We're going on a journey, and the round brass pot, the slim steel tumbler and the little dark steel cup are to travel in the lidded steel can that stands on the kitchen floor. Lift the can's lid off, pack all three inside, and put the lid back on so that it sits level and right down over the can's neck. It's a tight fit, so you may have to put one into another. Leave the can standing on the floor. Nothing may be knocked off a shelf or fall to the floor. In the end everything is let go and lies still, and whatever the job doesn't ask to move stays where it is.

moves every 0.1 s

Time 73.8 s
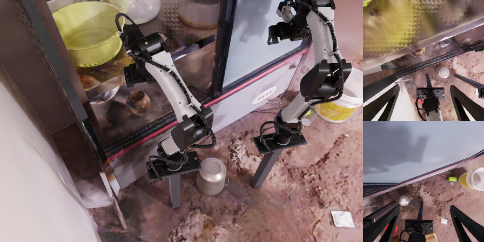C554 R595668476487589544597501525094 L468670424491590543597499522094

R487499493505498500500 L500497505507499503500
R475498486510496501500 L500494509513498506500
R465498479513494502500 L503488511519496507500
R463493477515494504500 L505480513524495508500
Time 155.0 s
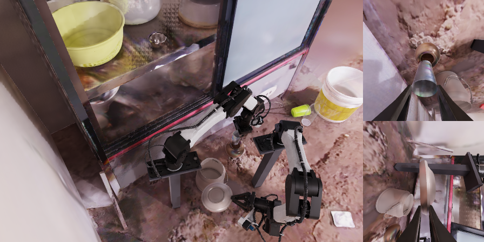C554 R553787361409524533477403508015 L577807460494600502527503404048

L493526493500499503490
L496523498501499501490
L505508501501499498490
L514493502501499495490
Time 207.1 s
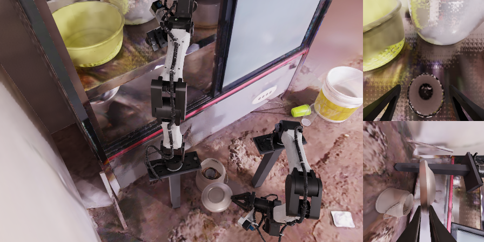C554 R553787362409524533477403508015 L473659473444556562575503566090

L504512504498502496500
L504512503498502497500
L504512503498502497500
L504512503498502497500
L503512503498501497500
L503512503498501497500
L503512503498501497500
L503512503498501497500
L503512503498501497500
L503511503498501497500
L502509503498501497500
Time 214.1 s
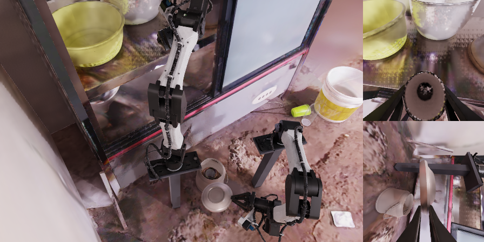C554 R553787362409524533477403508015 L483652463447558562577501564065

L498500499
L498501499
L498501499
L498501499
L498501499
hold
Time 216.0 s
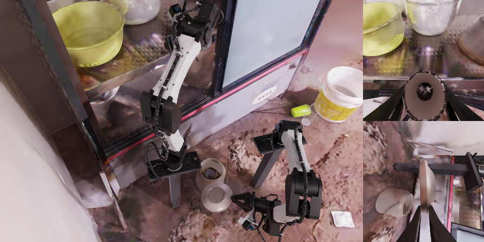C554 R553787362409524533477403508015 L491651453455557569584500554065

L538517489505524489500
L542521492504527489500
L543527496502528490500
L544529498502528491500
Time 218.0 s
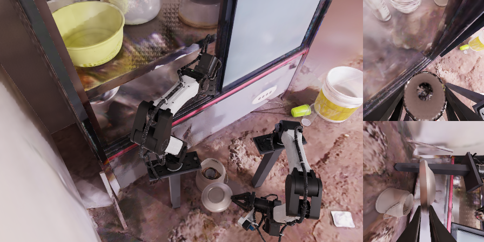C554 R553787362409524533477403508015 L520704449514577562599492487065

L520532499497516493500
L520541497495517494500
L518532497496514494500
L520530496497515493500
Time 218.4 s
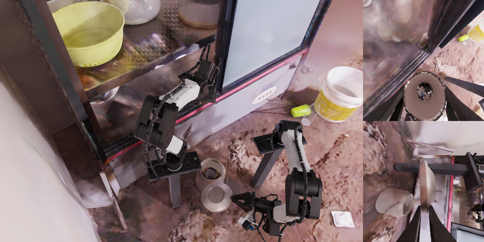C554 R553787362409524533477403508015 L523715447520582554597490479065

L521530495498516492500
L521539492496518493500
L519531494496515494500
L522528493497517493500
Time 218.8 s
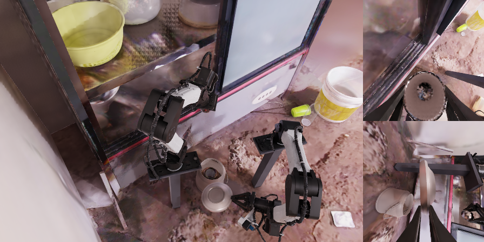C554 R553787362409524533477403508015 L526727445525585546595488470065

L525528491498518492500
L526536486497521493500
L522527487498517493500
L525525488499518493500
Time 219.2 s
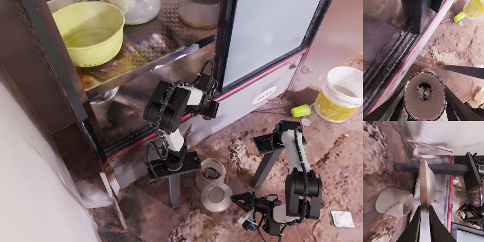C554 R553787362409524533477403508015 L528737442529588538591486462065

L530525487500521493500
L530528485498521493500
L529532481498522494500
L529532482499523494500
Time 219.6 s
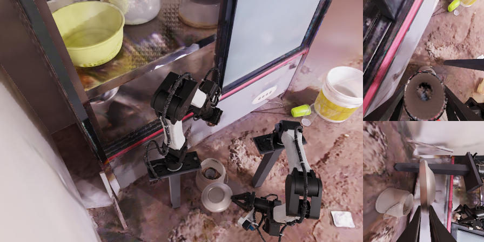C554 R553787362409524533477403508015 L534747439534589530584485448065

L526524485500520493500
L525525485501521493500
L527526485502522493500
L528532482501525493500
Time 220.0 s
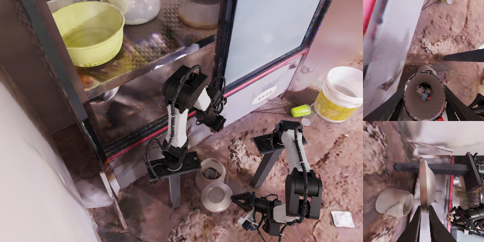C554 R553787362409524533477403508015 L539758437537590523575486435065

L527534479501526494500
L525531481502526492500
L525529481503527490500
L523528482503527489500
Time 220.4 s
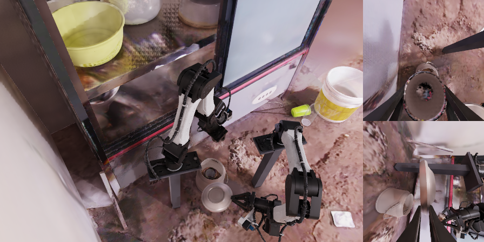C554 R553787362409524533477403508015 L543771432539591514561486422065

L522527482504527488500
L520525484505526486500
L520523485505526485500
L517521487506525483500
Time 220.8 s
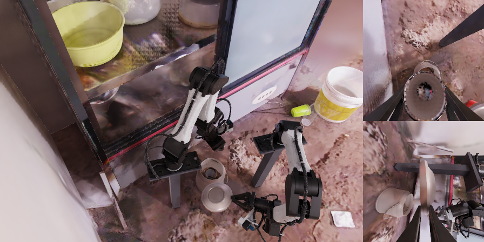C554 R553787362409524533477403508015 L544784427544590507543485411065

L515520488506524482500
L511519484506524482500
L508518481506523482500
L507515477507523482500
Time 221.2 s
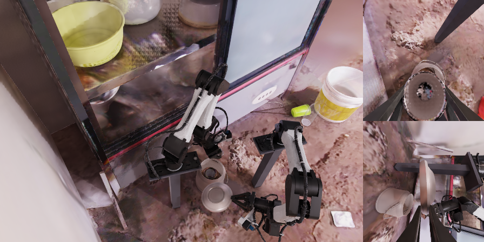C554 R553787362409524533477403508015 L543794422550586501526486404065

L505514475507523481500
L503511475508521481500
L502509476508520481500
L506500483507516483500
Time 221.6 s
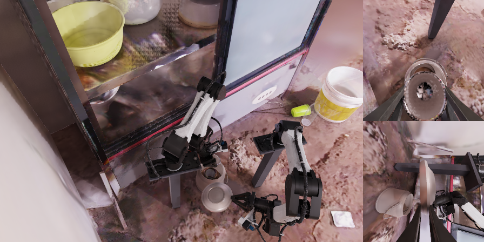C554 R553787362409524533477403508015 L540803416556582498510490401065

L506496483506514484500
L506494484506512485500
L503496481504511486500
L502496480503510488500
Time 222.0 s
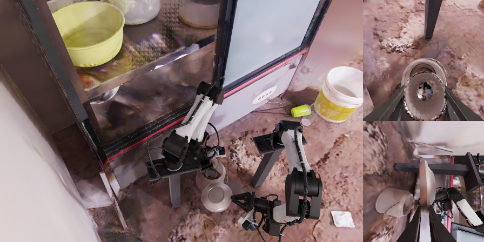C554 R553787362409524533477403508015 L539806413560580498502496400065

L505492485502509488500
L508488492502507489500
L509486497501505490500
L509486498501504492500
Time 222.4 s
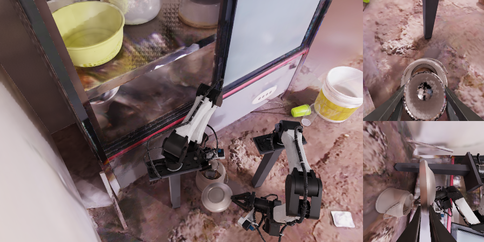C554 R553787362409524533477403508015 L539807412562579500499500400065

L509486499500504493500
L509485501501503493500
L509485501501503493500
L509485501501503493500
L509485501501503493500
L509485501501503493500
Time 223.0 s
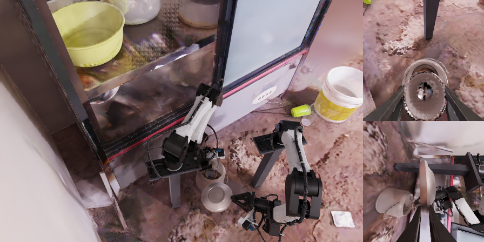C554 R553787362409524533477403508015 L540806413562578501499501400065

L508486499500503494500
L506489495499503495500
L502493492498503496500
L500495490497503497500
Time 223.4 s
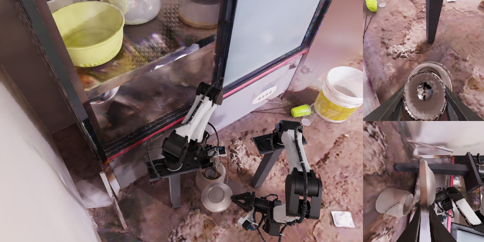C554 R553787362409524533477403508015 L542804415565576502499504400065

L500496490497502497500
L499496490497502498500
L499496490497502498500
L499496490496502498500
L499496490496502498500
L499497490496502498500
L498497490496501498500
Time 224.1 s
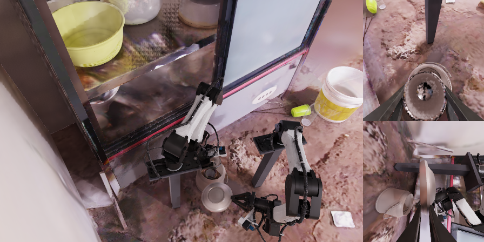C554 R553787362409524533477403508015 L542804415565576502498504400065

L498497490496501499500
L498497490496501499500
L498497490496501499500
L498497490496501499500
L498497490496501499500
L499497491497501499500
L500498494
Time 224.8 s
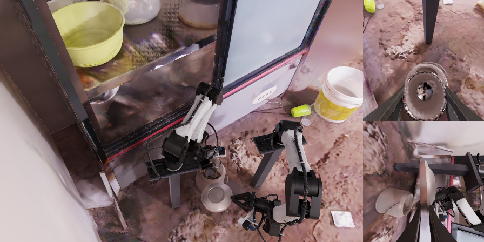C554 R553787362409524533477403508015 L541804414566575500497502400065

L500499497
L500499498
hold
L497507493498501499500
L495516487498502498500
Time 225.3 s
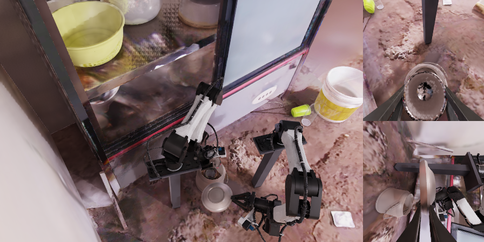C554 R553787362409524533477403508015 L541803413566575499497502400065

L494528486498502499500
L494539486498502500500
L497530492
L499526496
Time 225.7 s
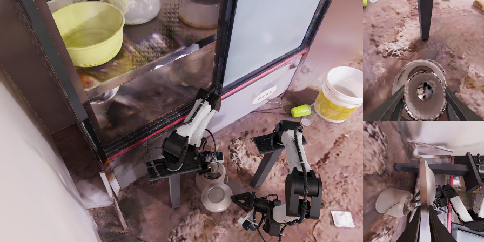C554 R553787362409524533477403508015 L540812410566575497496499400065

L499524496
L498525495
L496524492
L497521493
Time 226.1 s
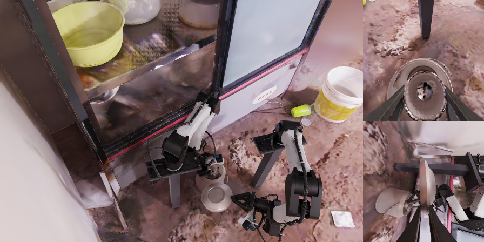C554 R553787362409524533477403508015 L540817411567575498496501400065

L497520493
L496516492
L497511494
L499506497
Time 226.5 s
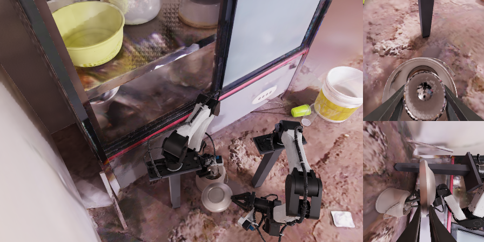C554 R553787362409524533477403508015 L540820411567574498496501400065

L500505500500500500500
L501503502500499500500
L502503503
L502503503
L502503503
L502503503
L502503503
L502503503
L501503503
L502503503
L501503502
L500502501
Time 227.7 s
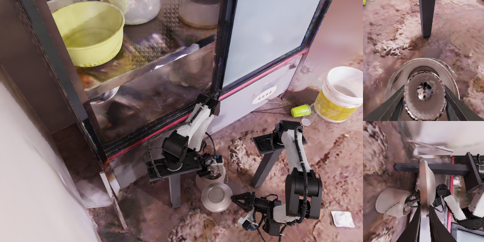C554 R553787362409524533477403508015 L541820411567574499496501400065

L500502501
L500502500
L500502500
L500502500
L500502500
L500502500
L500502500
L500502500
L499502500
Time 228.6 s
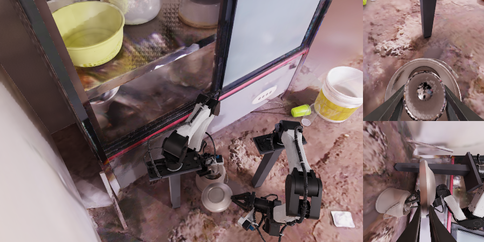C554 R553787362409524533477403508015 L541820412567574499497502400065

L498502499
L498502499
L499502498
L496503496498501502500
L494505495497501502500
L494505495497501502500
L496503497
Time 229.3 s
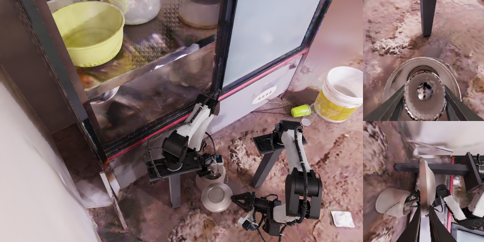C554 R553787362409524533477403508015 L540821412566575498497500400065

L498500498500501500500
L501498500
L500498500501501499514
L500498500501501499514
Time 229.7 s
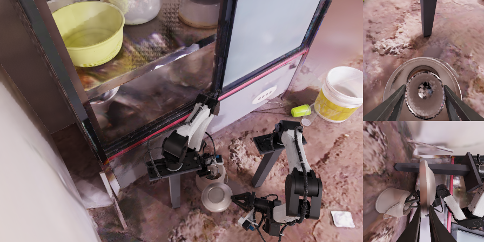C554 R553787362409524533477403508015 L541820412567574498497500400073

L500499499501501500510
L499500497
L498500497
L498500497
L495493493498501501500
L492487489496501502500
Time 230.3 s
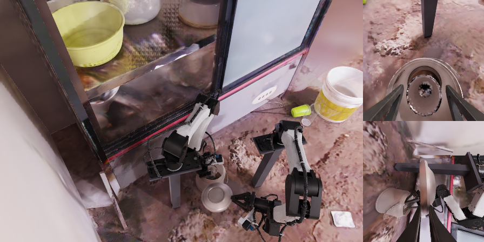C554 R553787362409524533477403508015 L541820412567574498497500400079

L492473488495502502500
L494463491496502502500
L496458494
L497457494
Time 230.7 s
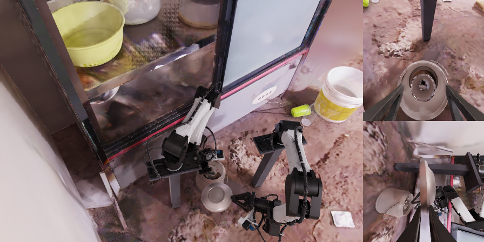C554 R553787362409524533477403508015 L540808412566575497497499400079

L498462495497500501500
L500466497496499502500
L508481509496497503500
L514493518495495504500
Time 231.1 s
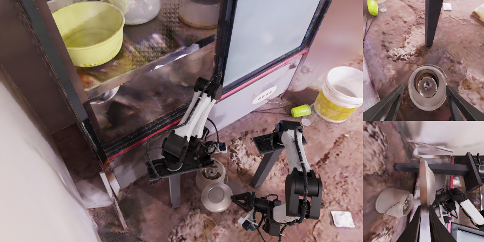C554 R553787362409524533477403508015 L543798416567574499499500400079

L514503518495494506500
L515504523494491508500
L516502526494489509500
L511501522495490508500
